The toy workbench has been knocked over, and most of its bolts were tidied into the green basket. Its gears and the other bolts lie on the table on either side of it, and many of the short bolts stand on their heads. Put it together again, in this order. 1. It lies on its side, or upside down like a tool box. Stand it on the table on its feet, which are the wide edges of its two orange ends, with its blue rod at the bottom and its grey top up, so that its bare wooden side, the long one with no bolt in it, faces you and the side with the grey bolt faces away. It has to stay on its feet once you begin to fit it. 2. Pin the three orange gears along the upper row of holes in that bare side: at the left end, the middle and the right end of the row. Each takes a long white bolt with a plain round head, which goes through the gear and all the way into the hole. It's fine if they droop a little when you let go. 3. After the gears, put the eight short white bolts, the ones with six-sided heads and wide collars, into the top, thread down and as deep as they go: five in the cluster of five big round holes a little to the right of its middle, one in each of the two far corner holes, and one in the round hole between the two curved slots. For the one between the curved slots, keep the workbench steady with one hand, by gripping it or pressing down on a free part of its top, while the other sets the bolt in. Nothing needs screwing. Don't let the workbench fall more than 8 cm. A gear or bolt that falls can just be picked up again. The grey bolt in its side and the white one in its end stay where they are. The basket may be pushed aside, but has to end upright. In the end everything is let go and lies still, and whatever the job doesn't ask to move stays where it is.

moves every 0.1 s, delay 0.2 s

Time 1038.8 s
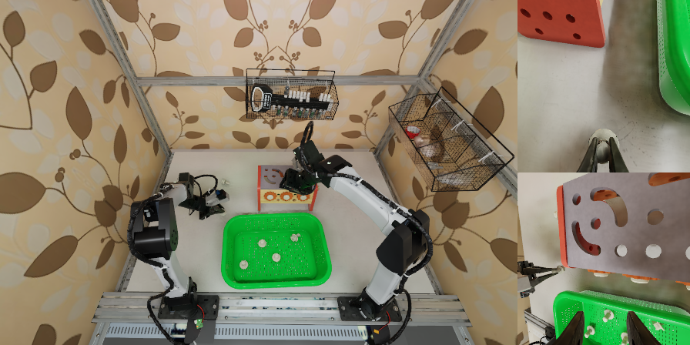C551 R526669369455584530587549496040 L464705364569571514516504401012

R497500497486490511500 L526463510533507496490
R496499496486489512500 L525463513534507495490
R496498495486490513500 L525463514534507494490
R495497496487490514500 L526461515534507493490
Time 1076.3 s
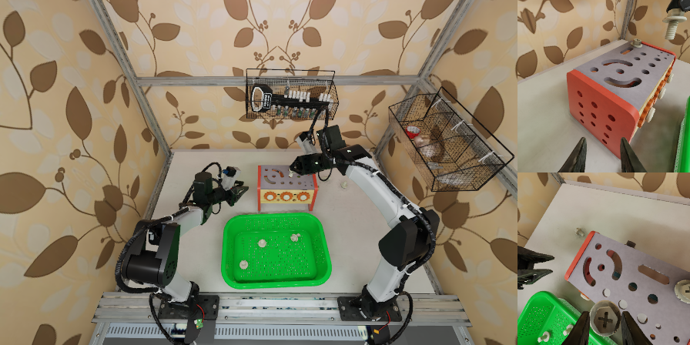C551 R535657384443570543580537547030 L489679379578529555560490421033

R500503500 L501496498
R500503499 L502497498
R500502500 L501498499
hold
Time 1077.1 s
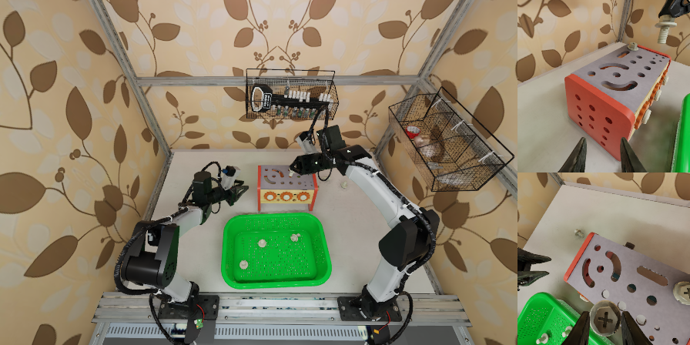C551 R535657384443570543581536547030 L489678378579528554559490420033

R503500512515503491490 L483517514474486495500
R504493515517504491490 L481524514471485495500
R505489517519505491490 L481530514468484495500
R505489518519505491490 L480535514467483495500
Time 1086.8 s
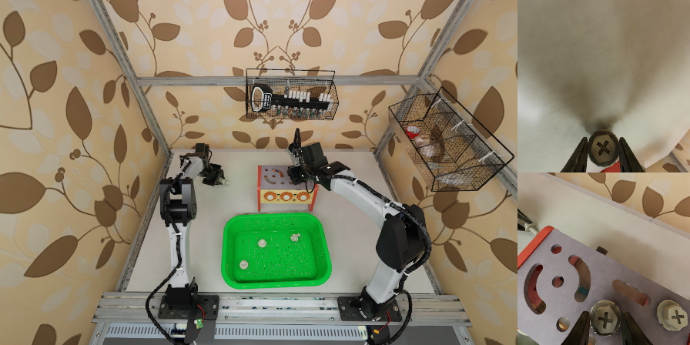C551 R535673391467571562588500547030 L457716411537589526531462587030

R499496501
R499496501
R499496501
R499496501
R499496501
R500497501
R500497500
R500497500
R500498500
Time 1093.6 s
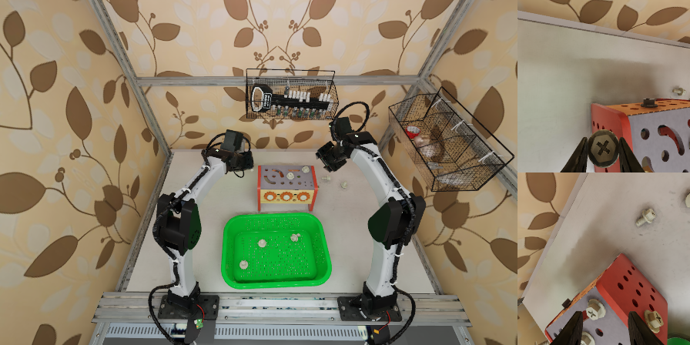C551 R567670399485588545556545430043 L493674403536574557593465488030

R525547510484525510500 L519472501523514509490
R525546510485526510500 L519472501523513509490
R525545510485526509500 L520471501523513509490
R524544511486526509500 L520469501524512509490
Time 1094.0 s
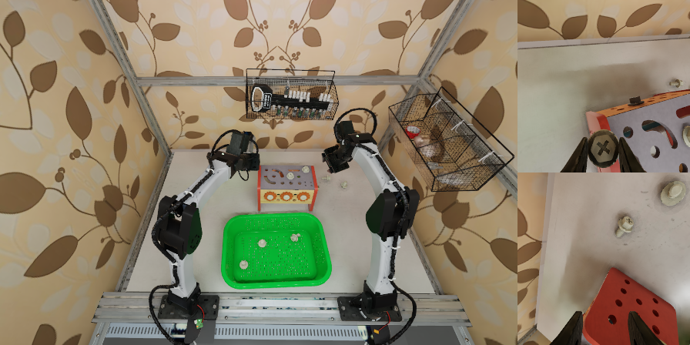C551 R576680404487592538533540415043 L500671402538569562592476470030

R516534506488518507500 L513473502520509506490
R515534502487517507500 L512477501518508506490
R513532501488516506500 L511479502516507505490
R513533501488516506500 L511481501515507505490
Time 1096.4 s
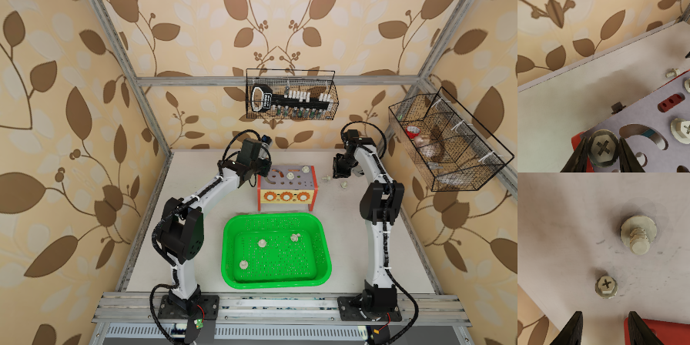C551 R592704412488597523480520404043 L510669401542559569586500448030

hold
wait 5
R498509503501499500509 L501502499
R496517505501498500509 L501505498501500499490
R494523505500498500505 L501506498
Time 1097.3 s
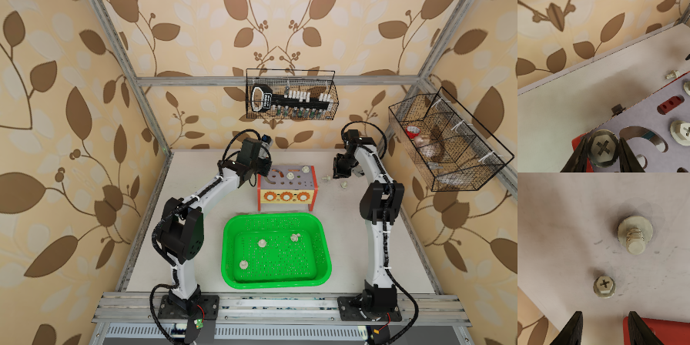C551 R592703411487597522480520404045 L511669402542559569585500448030

R495520504 L500506498
R496520504 L501501499
R496519503 L501497499
R496518502500498499500 L501498499
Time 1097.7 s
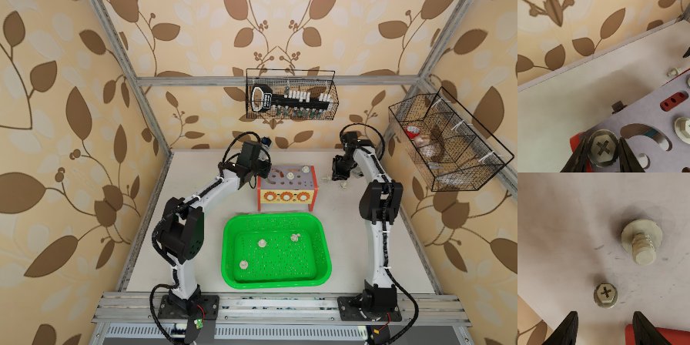C551 R592707413487597523480520404051 L510671401542559569585500448030

R495518502 L500500498
R495518501 L500500498
R495517502 L500500498
R495517502499497499500 L501497499
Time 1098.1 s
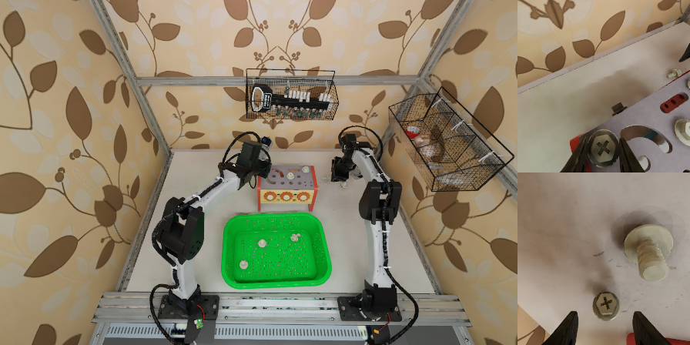C551 R592710413487596523480520404051 L511671401542558570585500448030

R494516501499497500500 L501496499
R494513500499497500500 L500496499
R494506501 L500496499
R495504501 L500496499
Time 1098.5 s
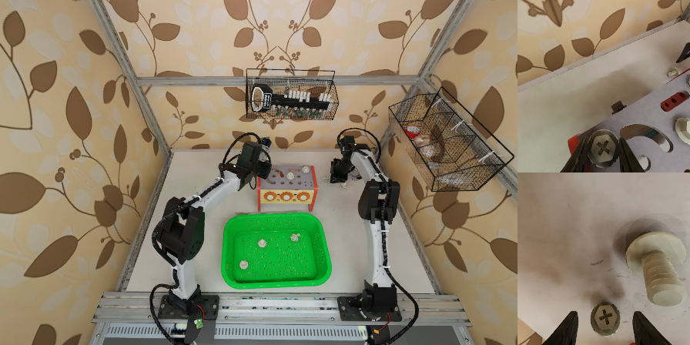C551 R592714414487597522480519404051 L511672401542558570585500448030

R495504500 L499495499
R495504500 L500496499
R496504499 L500496499
R498504498
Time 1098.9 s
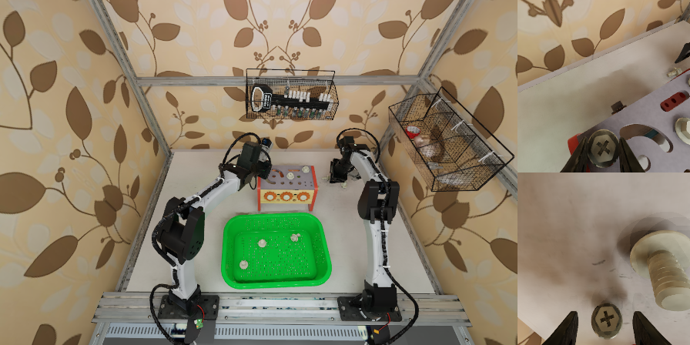C551 R591714414487596523481520404051 L511672401542558570585500448030

R500503498
R501502498
hold
hold
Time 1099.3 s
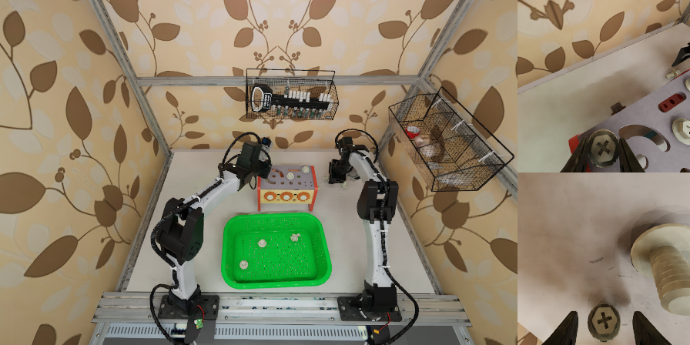C551 R590715414487597522483520404051 L511671401542557570585500448030

hold
R501499500500500500460 L500504500
R501500500500500500460 L500508500
R501499500500500499467 L500510501
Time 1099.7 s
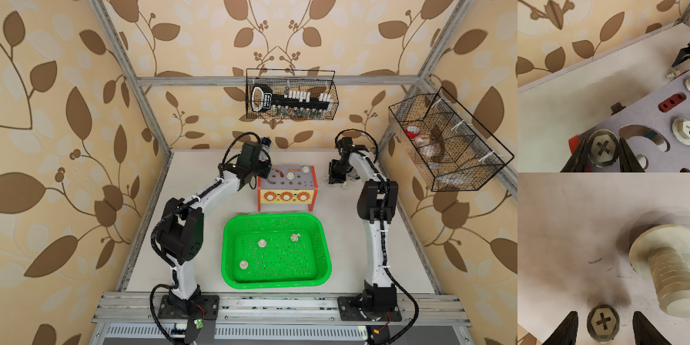C551 R590715414487597522483520403042 L511671401542557570585500448030

R501499500500501500471 L500509501
R501500500500501500471 L501508502
R501499500500500500471 L501510502
L501511502
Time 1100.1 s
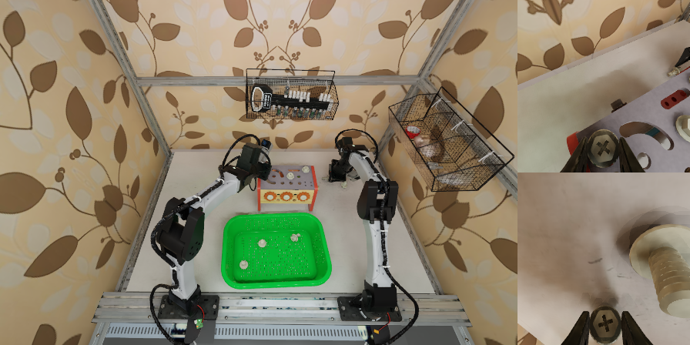C551 R590715414487597522483520403030 L511673401542558570585500448030

L501512502
L501512503
L501512503
L502510502
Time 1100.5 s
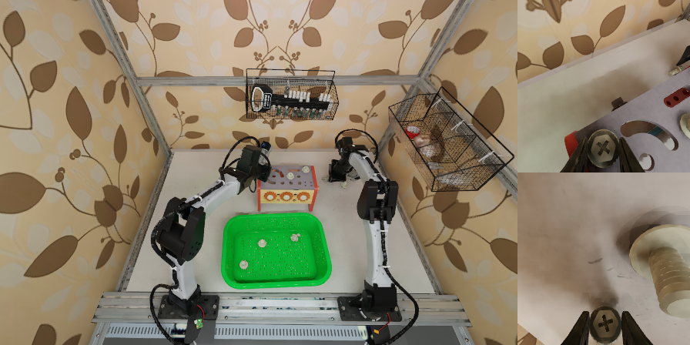C551 R590715414487597522483520403030 L510675400542557570586500448030

L501509502
L501509502
L501509502
L501509502
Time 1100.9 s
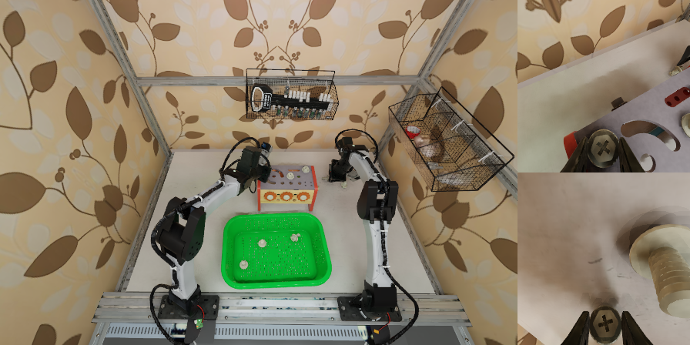C551 R590715414487597522483520403030 L511676401543557571586500448030

L501509502
L501509502
L501509501
L501509501
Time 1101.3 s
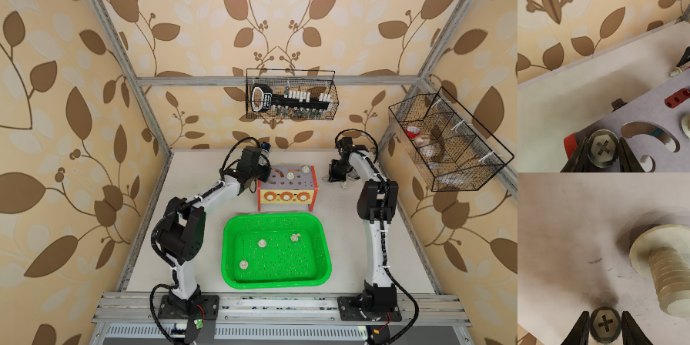C551 R590715414487597522483520403030 L511676401543556571586500448030

L500506501
L500503500
hold
hold
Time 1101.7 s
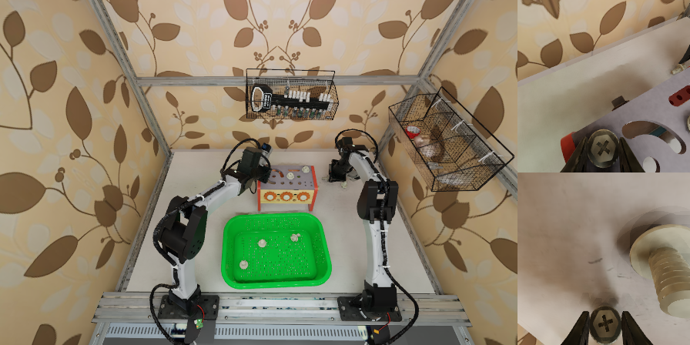C551 R590715414487597522483520403030 L511678401542557570586500448030

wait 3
R501486498 L500499500499500500514
R502471495501499499490 L500499500499500500514
R502458493501498499490 L500499500499500500512
R502464491
R495459488504491498490
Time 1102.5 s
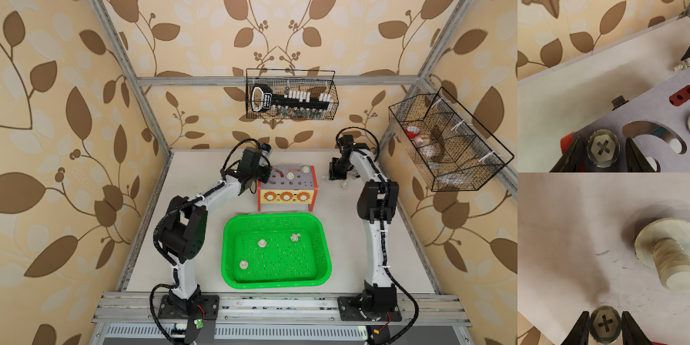C551 R590712414487596523483521404030 L511678401542558570586500448043

R487459483507485497490
R488463484507486498490
R484452490513483497490 L499485496
R480448495517480497490 L497471493
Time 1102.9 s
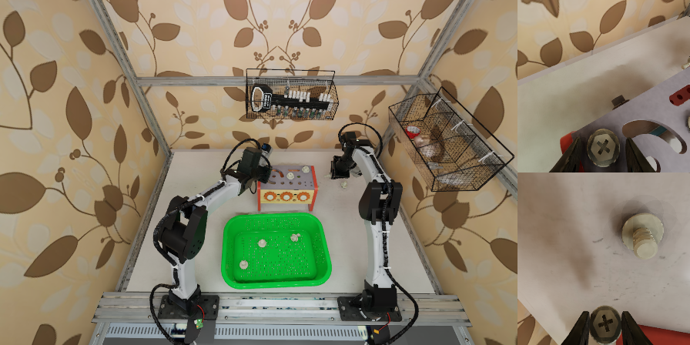C551 R590705410487597521491520402030 L511678401542558570586500448043

R478449490517477496490 L495469479499503502500
R477447490518475496490 L493471466498506503500
R478446490519475495490 L492476454497509505500
R478447490520475495490 L493483447496511506500
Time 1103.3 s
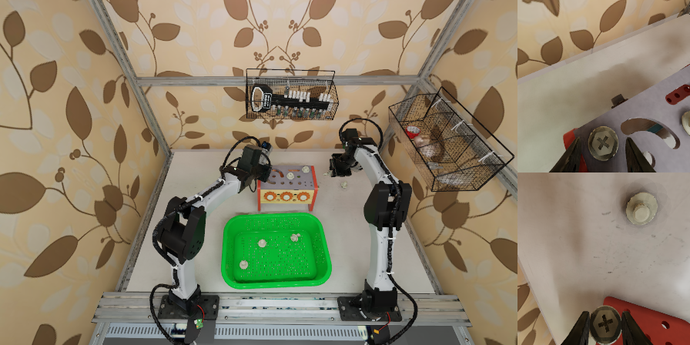C551 R585694406485595528510530405030 L510676399541561568586500448043

R478448490520475494490 L493496444494512507500
R477448490520475494490 L492505444493512508500
R478448490520475494490 L491509444493512509500
R478450489520475493490 L491509445493513509500
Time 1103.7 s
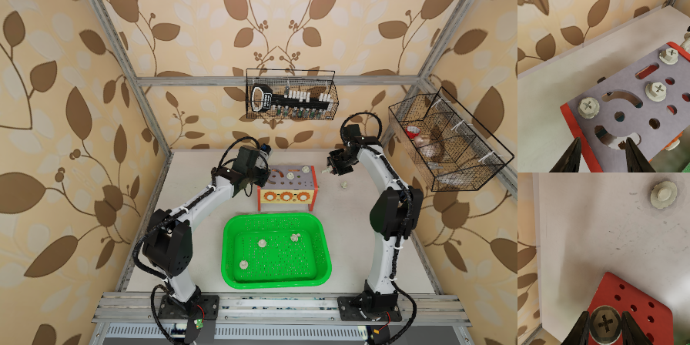C551 R579682402481591537533542415030 L508669386545564562581501441043

R479455489520475493490 L491510446494513508500
R479459490520475493490 L491513447494513507500
R479466492521476493490 L491519448494512507500
R480471495522476492490 L492522449495512507500
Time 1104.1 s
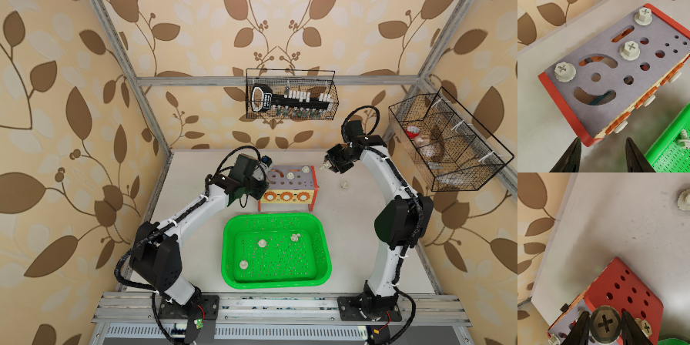C551 R573671399477586545555550432030 L506672372546572553574502433043

R480476497523476492490 L492526452495511507500
R480476501524476492490 L492528455495511506500
R480476502525477492490 L492529458496510506500
R480475503526477493490 L492530459496510505500
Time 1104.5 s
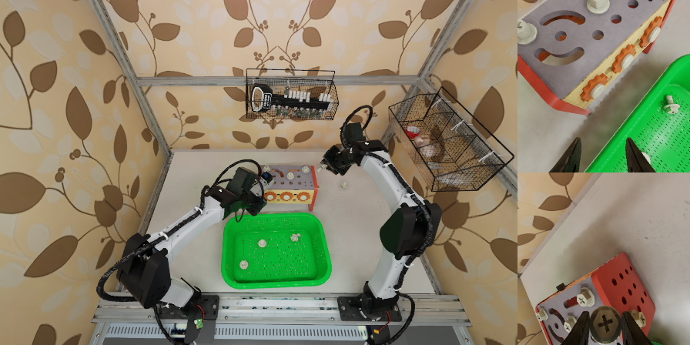C551 R568668395473582550572552454030 L504679358546578543567502426043

R479475502527477492490 L493529460497510505500
R479473503527477492490 L494528462497510504500
R479473503528478492490 L495527463498510503500
R479472502528478492490 L496527464498510503500
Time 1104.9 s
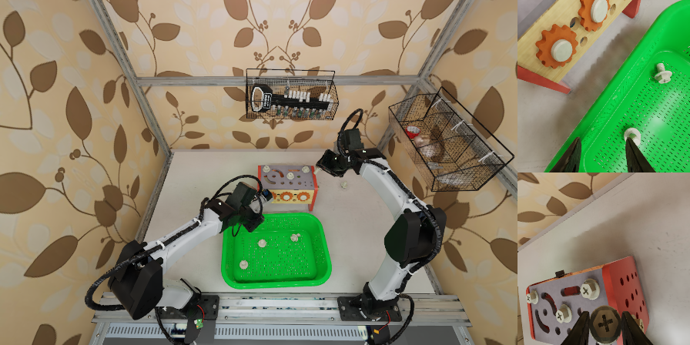C551 R563668394468577556584550479030 L502689345544583534561501421043

R480473501529478492490 L496527464498510503500
R479471501529479492490 L497527464498510502500
R479471501530479492490 L497518475500508501500
R479470501530479492490 L498509486501505500500
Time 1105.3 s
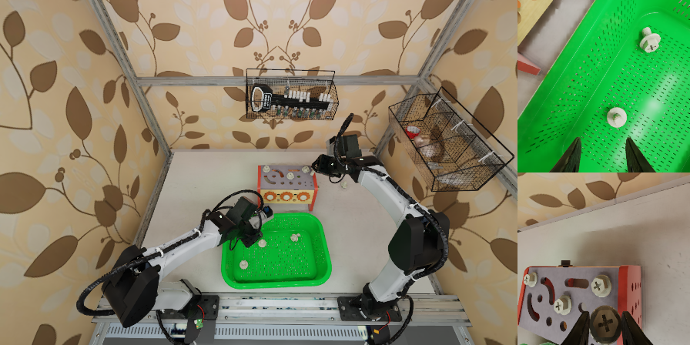C551 R559668393463570561590543505030 L500699334542587526554500416043

R479470501530480492490 L500500496502503499500
R479469500531480492490 L500499498502502498500
R478469499531481491490 L499499496502502499500
R479469498531481491490 L499500496502502499500
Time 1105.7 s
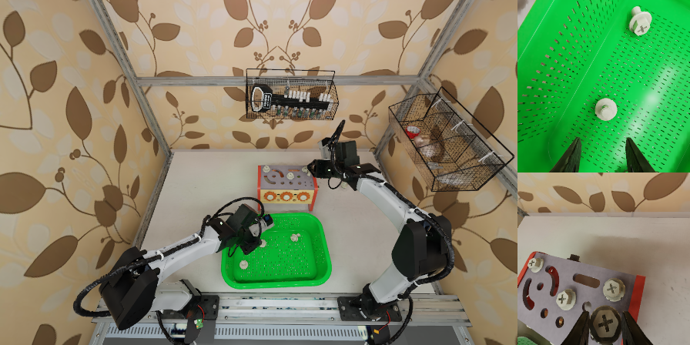C551 R554668393457563565590531530030 L500702330542588524551500414043

R479468499532482491490 L499500496
R480470498532482492490 L499502497
R483476498525486495490 L499502498
R486480499518490498490
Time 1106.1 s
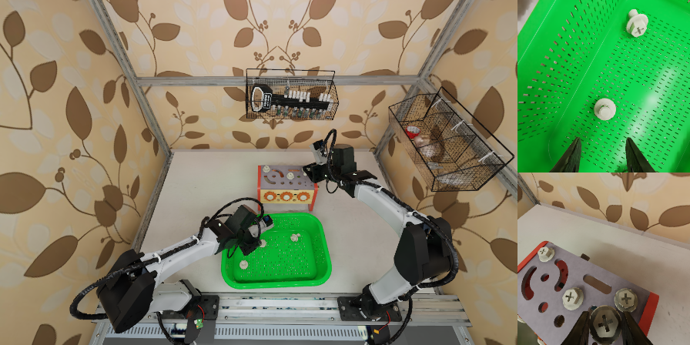C551 R549667392452555569586513550030 L500702330543587525550501413043

R489482500513494500490
R491486499510495501490
R491491498508496502490
R492495498506497502490
